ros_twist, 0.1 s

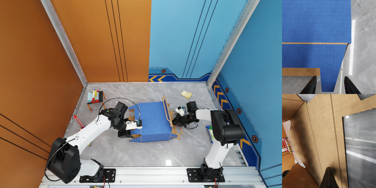R 323 -162 14, 12 73 -67, -10 -67 -74, 0. L 209 120 111, 1 -45 -89, -100 -6 1, 47. Camera -135 49 875, 65 1 -76, 0 -100 -1

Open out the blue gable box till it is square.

right_twist: {linear: {x: 0.001, y: 0.015, z: 0.027}, angular: {x: 0.00, y: 0.00, z: 0.00}}
right_gripper: {position: 0.000}
left_twist: {linear: {x: -0.009, y: 0.011, z: 0.060}, angular: {x: -0.09, y: 0.01, z: -0.10}}
left_gripper: {position: 0.048}
